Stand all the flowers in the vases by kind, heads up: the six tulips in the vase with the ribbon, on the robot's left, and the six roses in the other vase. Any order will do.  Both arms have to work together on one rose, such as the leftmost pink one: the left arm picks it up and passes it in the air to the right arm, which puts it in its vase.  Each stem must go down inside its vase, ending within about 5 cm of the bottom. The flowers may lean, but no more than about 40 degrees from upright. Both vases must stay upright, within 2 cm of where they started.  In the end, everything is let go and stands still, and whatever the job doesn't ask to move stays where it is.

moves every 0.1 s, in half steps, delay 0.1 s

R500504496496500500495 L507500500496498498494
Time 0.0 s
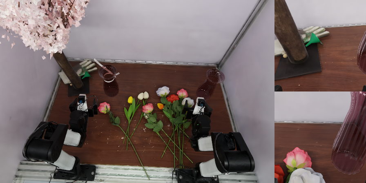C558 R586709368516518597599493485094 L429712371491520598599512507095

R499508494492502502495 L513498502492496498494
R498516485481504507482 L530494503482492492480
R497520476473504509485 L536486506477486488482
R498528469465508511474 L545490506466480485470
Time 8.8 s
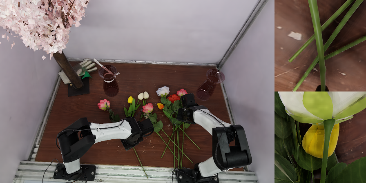C558 R574734355511595530596498470000 L496733316498600502587501549000

R507368524517498501500 L480354475533520492500
R507348517527498503500 L480350463540526493500
R509346499536496502500 L477354458544528492500
R510350494542494501500 L473356462547526493500
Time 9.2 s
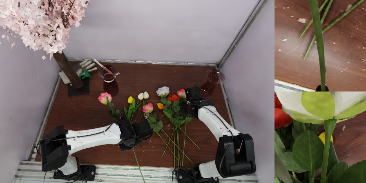C558 R575717359511591539596501471000 L496715310506599514592489538000

R512354493547494498500 L471358466548524490500
R511352496552494497500 L470356469549522489500
R511352498552494497500 L474364483550520487500
R510350501555494498500 L477374497550520487500
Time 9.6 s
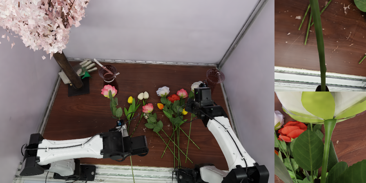C558 R577696358510580560596507474000 L494696301516594531596478516000

R509356507553496499500 L484402524546516487500
R506358510553496499500 L489422541544516488500
R505364513551496500500 L496436549541516487500
R507364512551496500500 L506444553540518485500
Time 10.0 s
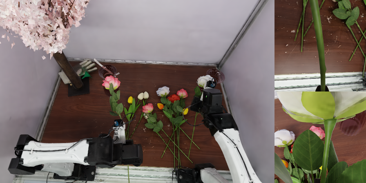C558 R579680357510566575597511478000 L493685302524586544596473500000

R507362512551494500500 L511448558541518483500
R504362511551494500500 L515448556538518482500
R508358514554492501500 L520444558539520479500
R512356516557490501500 L523440558541522478500
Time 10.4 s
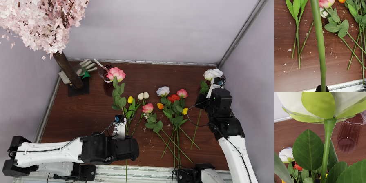C558 R582667358512552585597512479000 L493683309532579553595471486000

R512364516554490501500 L523440554538520478500
R512362521558486500500 L524436553540522477500
R513358525560484499500 L530432554541524476500
R513364522557486499500 L529434548537522476500
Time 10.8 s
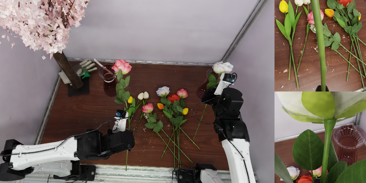C558 R587656361512536592597516481000 L495681317541569560591471471000

R512364523558484496500 L532432546536524474500
R513362525558482496500 L535428544538526473500
R513370522555484495500 L532430539535526472500
R511364522557482494500 L534424538537528471500
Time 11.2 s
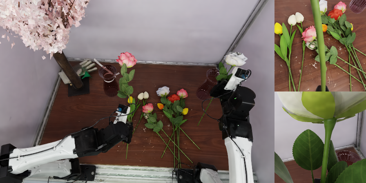C558 R594645366512518598597519485000 L497680325549559564587473458000

R508354518561482494500 L537420539538530470500
R507358512559484493500 L535418535537528471500
R509354511560484495500 L535416535538530470500
R509350507561484494500 L538412536540532469500
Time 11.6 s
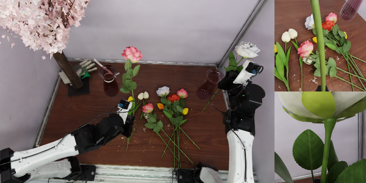C558 R600635371510500600597520490000 L499678332559550564580476445000

R509356504559484493500 L534416533538528470500
R506362499556484492500 L537414531538530470500
R500370496551486493500 L537418527537530471500
R498376492549486492500 L534422526535528472500
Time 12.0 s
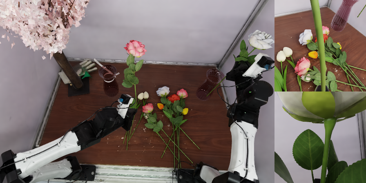C558 R606623376508481598598521496000 L502675339568538562572479434000

R492392486542488492500 L528424516531524474500
R490408483535488493500 L528422511531522474500
R486422480530490492500 L525424511530522475500
R486430480526490494500 L522428513529518478500
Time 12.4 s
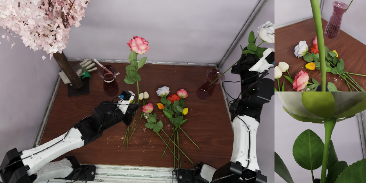C558 R608615377506468594598521501000 L504673344576529558564482425000

R487436482522492494500 L519432509527516479500
R487440482520492495500 L517432506525516480500
R485444483518492494500 L514434504523514480500
R484450481515492494500 L512436505521512481500
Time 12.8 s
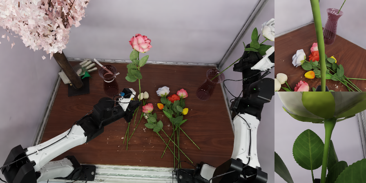C558 R609611378505463593598520503000 L506671347580523555559486420000

R484456481513492495500 L514436504521512481500
R484458481513494495500 L513440502519510482500
R484460484513494495500 L509442499518508483500
R484460484511494496500 L507440496516506484500
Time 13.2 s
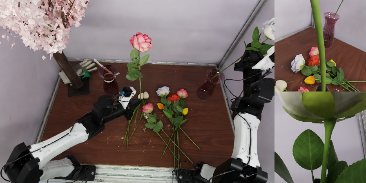C558 R609610377504461592598520504000 L507670348583519553555488418000

R485464486510494494500 L506442494514504485500
R488476488507496496500 L506446494512504486500
R494490494 L504448495512504486500
L504452495511502487500
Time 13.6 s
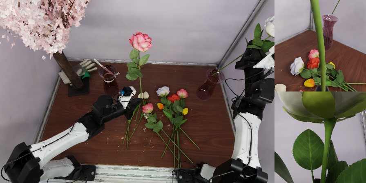C558 R607606376501457590598517507000 L508669348584517552554489417000

L502458496507502489500
L501468497505500492500
L500474496503500494500
L500478496
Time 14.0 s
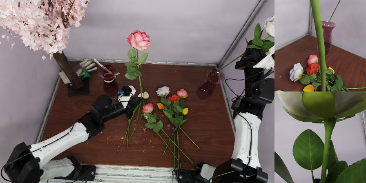C558 R607605376500457590598517508000 L508665348585512552553490416000

L499486498
L500494500
hold
L500504500
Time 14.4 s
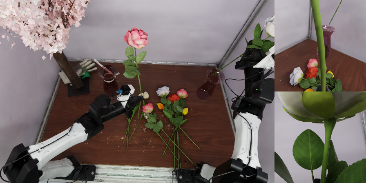C558 R607605376500457590598517508000 L508663348585509552553489416000

L500504500
L500504500
L500504500
L498504501
L499504503
L498504501
L500504500
R503504510498500497500 L500504500
R505508520498500492500 L500504500
R509522534497502488500
R512536548496502481500
R513564550495500484500
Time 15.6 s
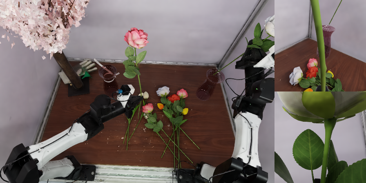C558 R608606377500457590599514507000 L508663348585510552553489416000

R511578542496498486500
R506590534498496489500
R505596532497494490500
R502578527498494492500
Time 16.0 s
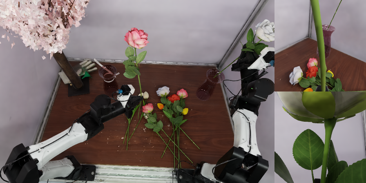C558 R610617383498460592599511506000 L508663348585510552553489416000

R501574532494490494500
R497572539491486493500
R497570541490486494500
R499582554482482497500
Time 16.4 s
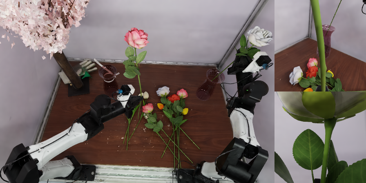C558 R610627387494464593599510510000 L508663348585510552553489416000

R499582561477478497500
R498576564477476497500
R499574566475474496500
R496576563473472497500
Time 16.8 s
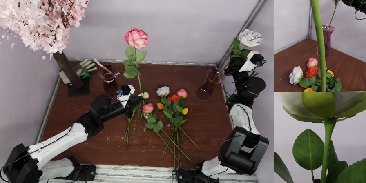C558 R611639396486473595598512517000 L508663348585510552553489416000

R497576558474474499500
R495588554470472501500
R496598551467472503500
R495588543472474503500
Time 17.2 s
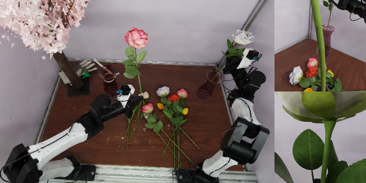C558 R612647404475485596595515527000 L508663348585510552553489416000

R495590535473476502500
R493590532476476503500
R494576525480480502500
R494564517485486502500
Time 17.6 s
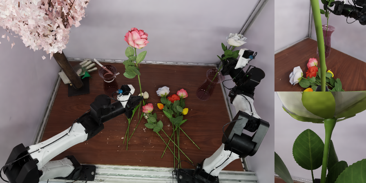C558 R612658409466495594592521534000 L508663348585510552553489416000

R493544509491490501526
R497526506496492498526
R497524506496494498517
R500524507
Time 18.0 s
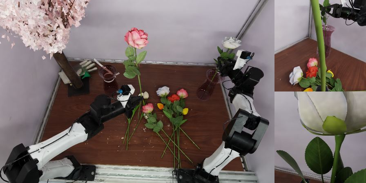C558 R611662409463499593590523536025 L508663348585510552553489416000

R500524507
R500522507
R504518495
R512510481
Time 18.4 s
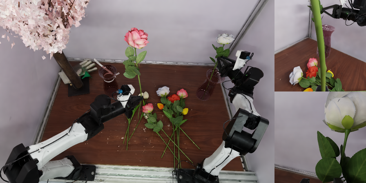C558 R611663410462500592590522537025 L508663348585510552553489416000

R508498451500496500500
R499492424500494500500
R488486433502494499500
R459462434507488496500
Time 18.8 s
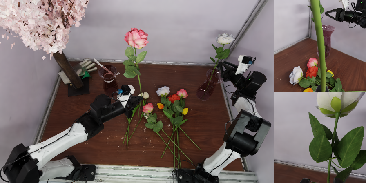C558 R615667404462503592590525537025 L508663348585510552553489416000

R437458437509484495500
R425470433507484496500
R417474435507482496507
R410474439507480496507
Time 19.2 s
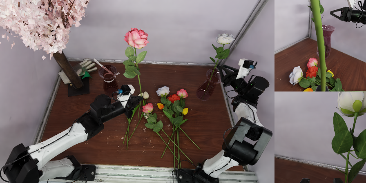C558 R609664395457502590588524541027 L508663348585510552553489416000

R406476439507480496500
R428480452505484497500
R429480451505486497500
R427484451505484497500
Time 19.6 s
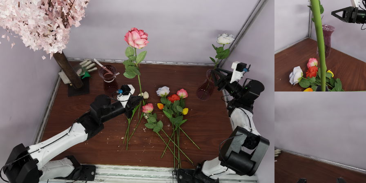C558 R597661388449501586584522549032 L508663348585510552553489416000

R414490442503482498500
R430490453503486498500
R432490452502486499507
R430494449501486497507
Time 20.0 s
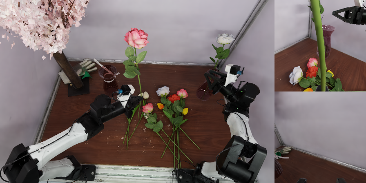C558 R587659381443499582580520556033 L508663348585510552553489416000

R417498442499484498500
R435498453499486498500
R435498453500486500500
R434504451497486499500
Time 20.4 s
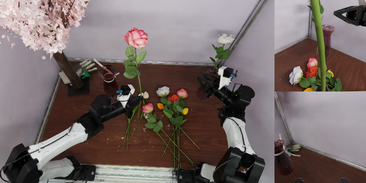C558 R576656374437499577576518563038 L508663348585510552553489416000

R420506443496484500500
R439500452497490499500
R440500454499490498500
R439506455497490499500
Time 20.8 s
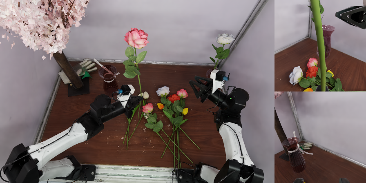C558 R565655367430499571570516569038 L508663348585510552553489416000

R427510451496488500500
R449508461496494500500
R450506460497494499500
R446508460496494500500
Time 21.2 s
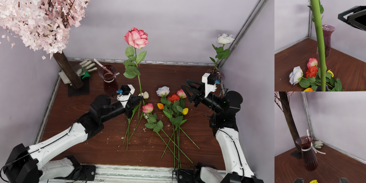C558 R555653360424500565564515575038 L508663348585510552553489416000

R429510451496490500500
R450508462496494500500
R453508463497496499500
R448510463496496498500
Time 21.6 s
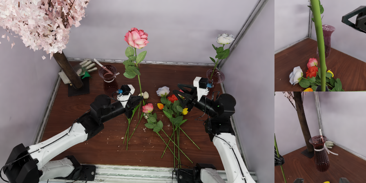C558 R544652354419500558558515580038 L508663348585510552553489416000

R433510454496492498500
R454508465
R463510473496500498500
R468510477496500498500
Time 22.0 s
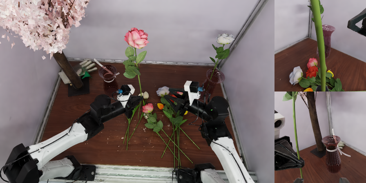C558 R534651347415500552552514584038 L508663348585510552553489416000

R464508475
R470502476500500500500
R479500480500502500500
R485500486500502500500
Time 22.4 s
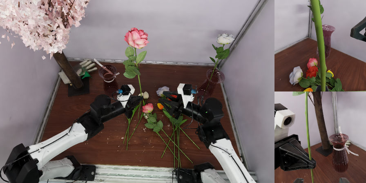C558 R528652343413502549549515586038 L508663348585510552553489416000

R488500488
R487498487503502501500
R489496486
R489494486503502501500
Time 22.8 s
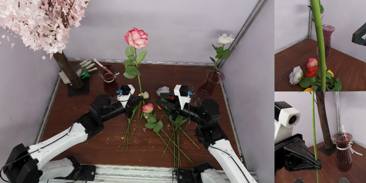C558 R525653342412503548548516587038 L508663348585510552553489416000

R489494486503502501500
R494494490
R499494494
R504492495
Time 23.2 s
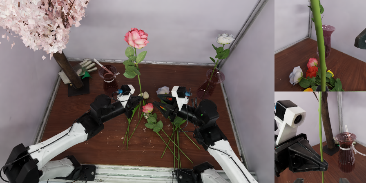C558 R523653340412504547547516587038 L508663348585510552553489416000

R504492495
R503492494
R503490494
R501492495
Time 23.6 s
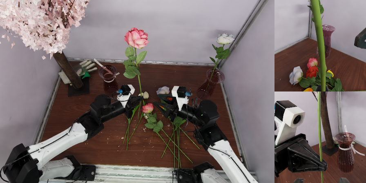C558 R523653340412503547547516587038 L508663348585510552553489416000

hold
hold
R500504500
R500504500
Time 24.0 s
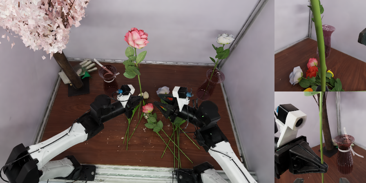C558 R523651340412502548548515586038 L508663348585510552553489416000

R500504500
R500504500
R500504500
R500504500
R500504500
R500504500
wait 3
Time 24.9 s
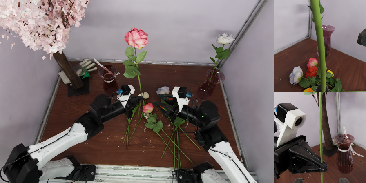C558 R523652340413502548548515586038 L508663348585510552553489416000

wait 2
R489500504
R480500509502498499500
R456500524504498495495
R439494538505500492495
R428482547510502494494
R430470551514506496500
